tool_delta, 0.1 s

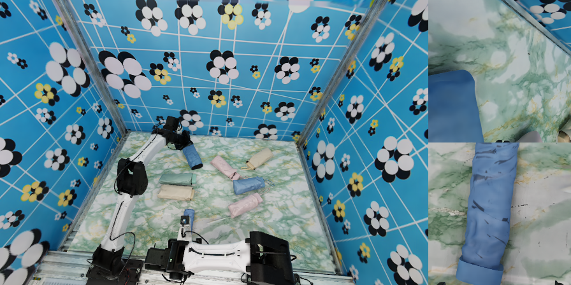R -92 791 178, -2 86 51, 100 1 2, 72. L -118 778 692, 56 72 41, 71 -67 22, 0. Camera 874, 1 74 67, 100 -2 0

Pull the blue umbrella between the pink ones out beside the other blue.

R522535503503496479501 L500498502501500500500
